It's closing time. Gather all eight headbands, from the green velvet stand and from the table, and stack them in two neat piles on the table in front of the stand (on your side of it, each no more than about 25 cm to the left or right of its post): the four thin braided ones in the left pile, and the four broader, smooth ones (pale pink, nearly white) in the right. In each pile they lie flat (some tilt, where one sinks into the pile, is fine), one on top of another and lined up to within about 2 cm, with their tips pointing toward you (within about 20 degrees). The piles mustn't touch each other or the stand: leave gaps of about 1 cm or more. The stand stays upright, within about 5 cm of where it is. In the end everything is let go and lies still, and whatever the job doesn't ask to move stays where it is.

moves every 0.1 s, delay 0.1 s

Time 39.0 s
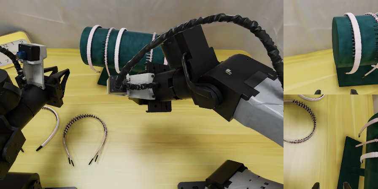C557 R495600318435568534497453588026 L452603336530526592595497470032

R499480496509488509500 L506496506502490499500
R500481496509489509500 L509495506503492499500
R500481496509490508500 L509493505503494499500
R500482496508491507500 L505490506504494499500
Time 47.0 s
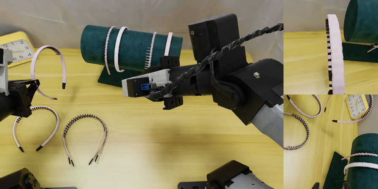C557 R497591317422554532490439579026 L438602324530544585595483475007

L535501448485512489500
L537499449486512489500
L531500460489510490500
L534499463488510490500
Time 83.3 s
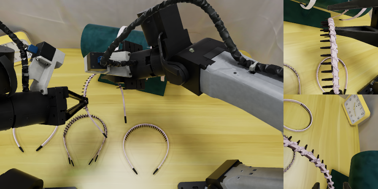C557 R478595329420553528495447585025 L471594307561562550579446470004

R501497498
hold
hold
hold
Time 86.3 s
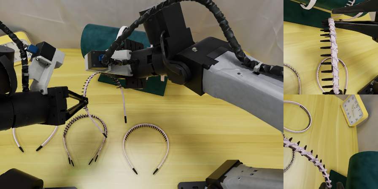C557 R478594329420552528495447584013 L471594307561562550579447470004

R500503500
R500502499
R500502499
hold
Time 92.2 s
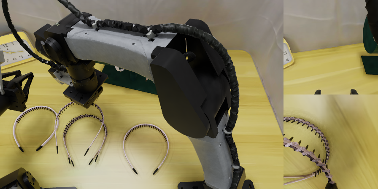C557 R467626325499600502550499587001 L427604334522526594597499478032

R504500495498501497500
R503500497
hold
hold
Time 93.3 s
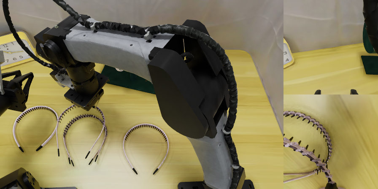C557 R469629323502600500551499586001 L427604334522526594597499478032

R497525501
R497523501
R497521501
R498519501
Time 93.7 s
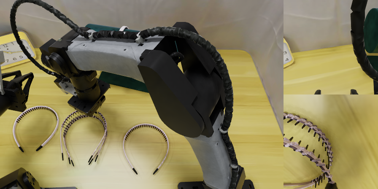C557 R469635323502600499551499586001 L427604334522527594597499478032

R498516501
R499513500
R499512500
R500513499
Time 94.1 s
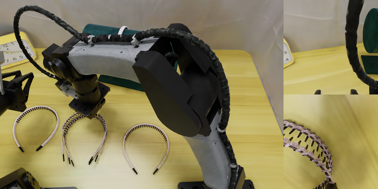C557 R468639323501600500551499586001 L427604334522527594597499478032

R501514499
R502515499
R501511499
R501508499
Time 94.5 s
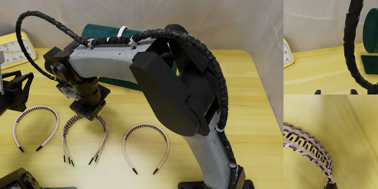C557 R468641323501600500551499586001 L427604334522527594597499478032

R501506499
R502505499
R502505499
R502505498
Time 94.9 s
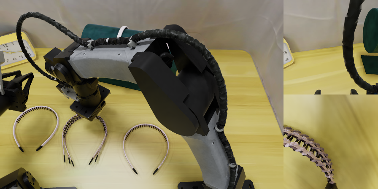C557 R468642324501600500551499586001 L427604334522527594597499478032

R502504499
R501502499
hold
hold
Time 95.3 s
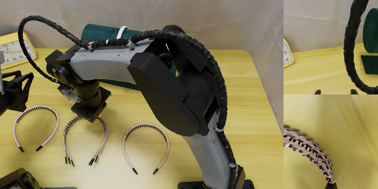C557 R468643323501600500551499586001 L427604334522527594597499478032

hold
R500499500500499500525
R500499500500499500525
R501484500501499500516
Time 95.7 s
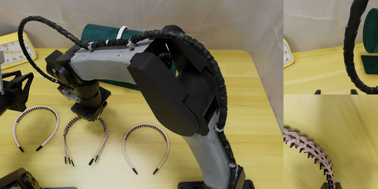C557 R468643323501600500551499586017 L427604334522527594597499478032

R502469500501498501500
R502465500
R505457501506494506500
R509452501510490510500
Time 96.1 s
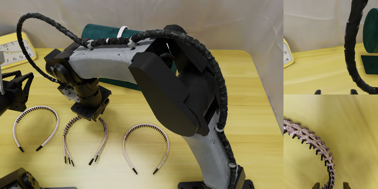C557 R469641322503600499550500587025 L427604334522527594597499478032

R515451500514486513500
R515456502516484514500
R514462505517482515500
R512465507518481516500
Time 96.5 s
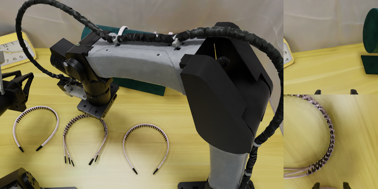C557 R475629319493599508540496592025 L427604334522527594597499478032

R511465507519481517500
R511463509520482518500
R510462510520482518500
R509462509520481518500
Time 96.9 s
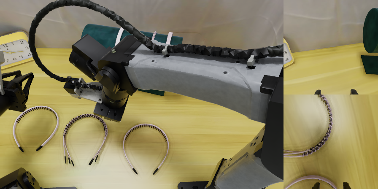C557 R481621318478596519525486596025 L427604334522527594597499478032

R506465508518482517500 L515500500
R505467506517483515500 L530500501
R502470505515484514500 L538500501
R503471504514485514500 L534501502499495499500
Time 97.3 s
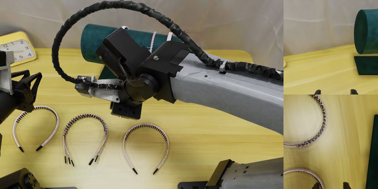C557 R486614318462588528513475596025 L436603333527525593596501472032

R504470504514485514500 L528503504498491498500
R505470503514486514500 L524506504497490498500
R504469502514485514500 L522504505498488499500
R504470501514485514500 L521500507499487499500
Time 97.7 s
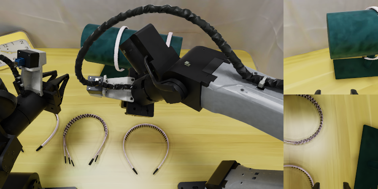C557 R489609318452582531505467594025 L451603332533525591594500466032

R504471500514485513500 L521498508501487499500
R505470499515484513500 L521494510502487499500
R505470498515484513500 L521487511505487498500
R504471499514485513500 L522481512506488497500
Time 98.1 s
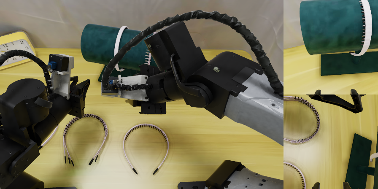C557 R493603318440573533498457590025 L465608332531532589594501467032

R500476498512487511500 L513475512508488495500
R499478498511488510500 L510472513509489494500
R499479498510490509500 L509473511509490494500
R501479499509491509500 L512476510507492495500
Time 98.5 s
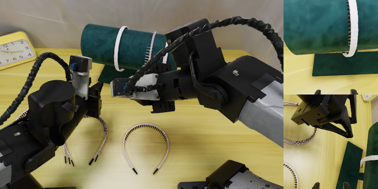C557 R495599317431566532492450586025 L472609332526533591596502471032

R501479499509492508500 L513478509506494495500
R500482499508493507500 L509479508506494495500
R500484498508493507500 L507481508506495495500
R500485498507494506500 L507482507505495496500
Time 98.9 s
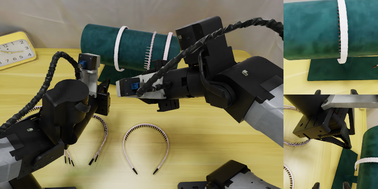C557 R496596317427561531490446584025 L476608333525532592596502473032

R500485499507495506500 L508482507505496496500
R500484499507495506500 L509482506505496496500
R501485500507496506500 L508483506505496496500
R500486500506496505500 L505484506504496496500
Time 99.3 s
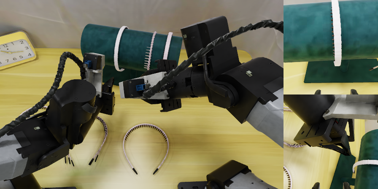C557 R497595317425559530489444582025 L479608333524531592596502474032

R499488500505497504500 L502484506504496496500
R498489500505498504500 L500484506504496496500
R499489501505498504500 L500485505504497497500
R499489501504498503500 L501485505504497497500
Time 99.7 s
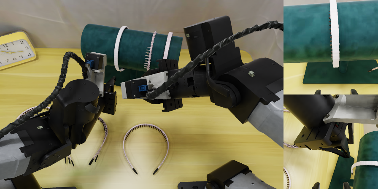C557 R497594317424557529488443581025 L480607334524531592597501475032

R499490501504499503500 L501485505504497497500
R499493501503499502500 L501487505503498497500
R499493501503500502500 L500492503502499498500
R500496501 L500498501
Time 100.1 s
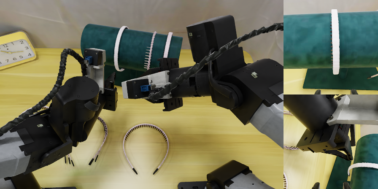C557 R497592316422555530489440579025 L480604335523527594597500476032

hold
hold
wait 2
L504504511
L507506520
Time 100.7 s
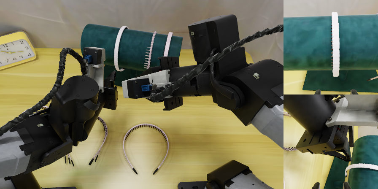C557 R497591317421553531489439578025 L480604335522526594597499477032

L508504519
L509499519501503498500
L510494517503504497500
L509495516502504498500
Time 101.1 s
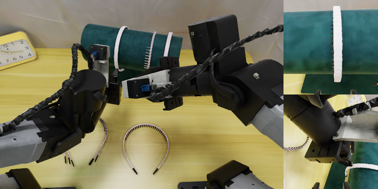C557 R497591317421553531489439578025 L481607341521529594598500479032

L508498513502504499500
L508497512502504499500
L507498511502503500500
L506498508501503500500
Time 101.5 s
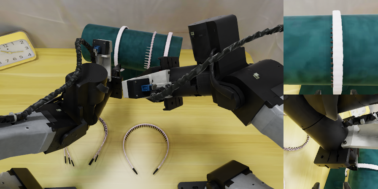C557 R497591317421553531489439578025 L483608345522528594597499478032

L505497507501503500500
L504497508
L505500510
L505501509
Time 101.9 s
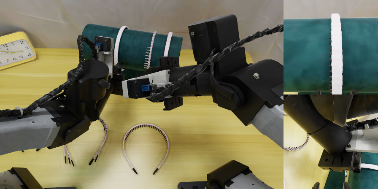C557 R497591317421553531489439578025 L484607347522527594597498477032

L504500506
L503498503
L503497502
L503498502
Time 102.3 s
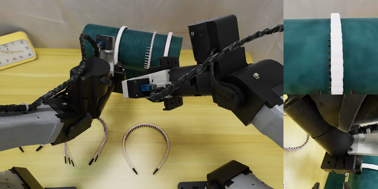C557 R497591317421553531489439579025 L484608349523528593597498477032

L502498502
L502499501
hold
hold
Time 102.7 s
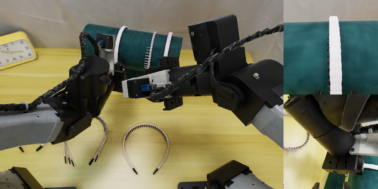C557 R497591317421553531489439579025 L485607349524527593597499476032

hold
hold
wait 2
L500500500500500500495
L500500500500500500495
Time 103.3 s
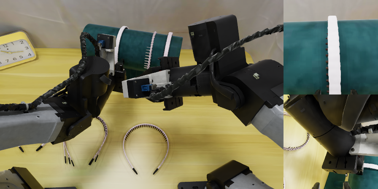C557 R497592317421554531489439579025 L485607349524527593597499475031

L500500500500500500490
L500500500500500500490
L500500500500500500490
L500500500500500500490
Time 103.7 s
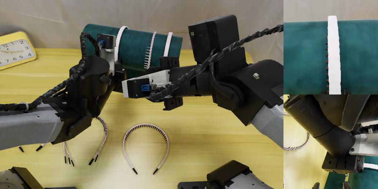C557 R497592317421554531489439579025 L485607349524527593597499475018

L500500500500500500492
L500500500500500500494
L498499499500500500495
L496497498500500500495
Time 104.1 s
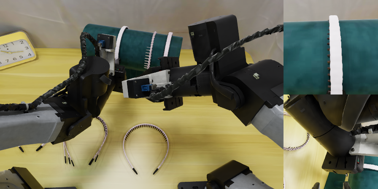C557 R497592317421554531489439579025 L485608349524527593597499475009

L482497501500500500495
L468498504501500500505
L470500503
L470506500
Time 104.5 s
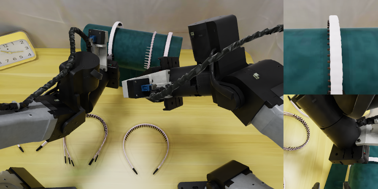C557 R497592317421554531489439579025 L478606352522526594598498478008

L471506500499504502500
L474504499499504501500
L471504500499503501500
L473506500499505501500
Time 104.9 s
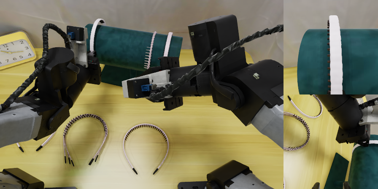C557 R497592317421554531489439579025 L467606355520525595598499480008

L476507499499504501500
L473507500499504501500
L474505500499506501500
L478504499499505500500
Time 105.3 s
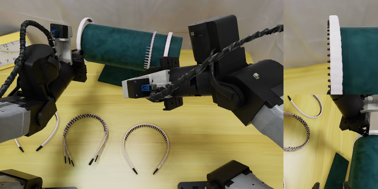C557 R497592317421554531489439579025 L456606357519526594598499480008

L476500498499505500500
L477497498498507500500
L483497498498506500500
L490482494497507498500
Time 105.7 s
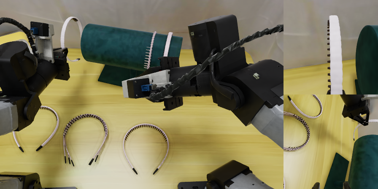C557 R497592317421554531489439579025 L444607359519527594598499481008

L499470489495509497500
L497461486493508496500
L493461484490507496500
L496472481486507495500
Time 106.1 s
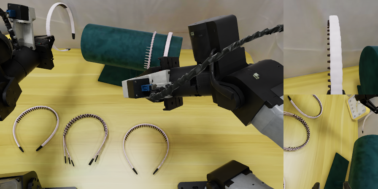C557 R497592317421554531489439579025 L440593358523526594597497477008

L497480479483508494500
L501493480484507495500
L503491477485507494500
L505487473484507494500
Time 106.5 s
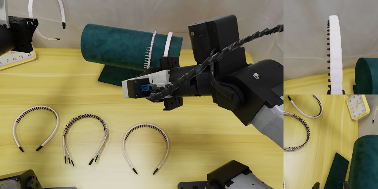C557 R497592317421554531489439579025 L436581356527532591596492474008

L503480472486507494500
L509477466487507494500
L515484459485508493500
L518494459484507493500
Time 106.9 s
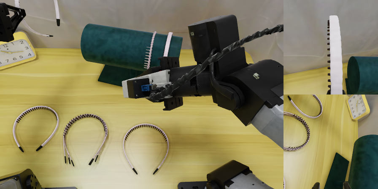C557 R497592317421554531489439579025 L434572352531537587595488472008

L521496455485507492500
L525500452485506492500
L527501448485506492500
L522502460488505494500
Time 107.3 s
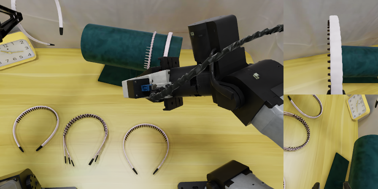C557 R497592317421554531489439579025 L439566340537546581593479469008

L523502459489505494500
L525505458488505494500
L529503452487506493500
L533506450487506492500
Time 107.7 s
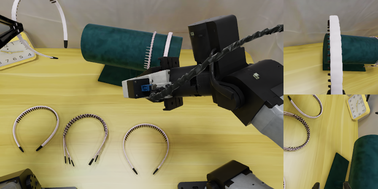C557 R497592317421554531489439579025 L443565329541551576591474469008

L535513451486506491500
L530519459486505491500
L527530467484503492500
L524541474483502493500
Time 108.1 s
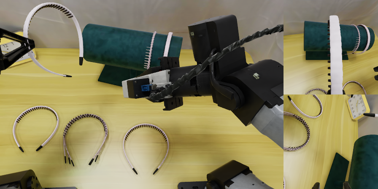C557 R497592317421554531489439579025 L453564317549552570587468463008

L523545479483501493500
L519545484485499494500
L518541489489498495500
L517540492490499495500
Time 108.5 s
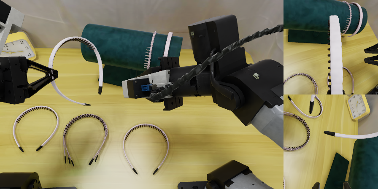C557 R497592317421554531489439579025 L462576309556559558583457463008

L512531496493497496500
L509525499494497497500
L509521499496497497500
L509522498495498497500
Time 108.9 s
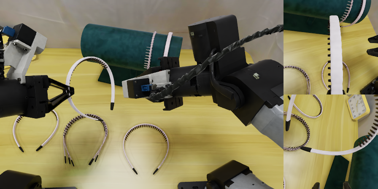C557 R497592317421554531489439579025 L466585307559561553580452465008

L508521497495498498500
L506517498496498498500
L505515498497498499500
L503514498497498499500
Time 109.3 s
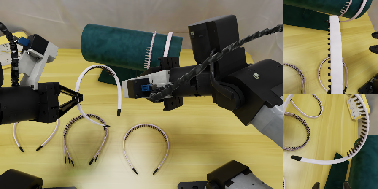C557 R497592317421554531489439579025 L469590306561562550579449467008

L503514497497499499500
L503514497497499499500
L504515496
L503512496
